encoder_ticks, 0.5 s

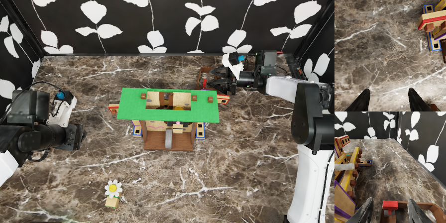R joints 0 134 92 1 -72 -42, 521 -150 108, 24 95 -20, 97 -25 1, 50. L joints -2 65 49 -44 4 7, 279 282 145, 49 -8 -87, -17 -98 0, 56. Camera 1 5 712, 53 1 -85, 0 -100 -1
2044,3577,3091,2055,1228,1574,50,2028,2787,2602,1549,2090,2129,56

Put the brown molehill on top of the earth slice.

2062,3617,3079,2148,1246,1631,51,2028,2787,2602,1549,2090,2129,57
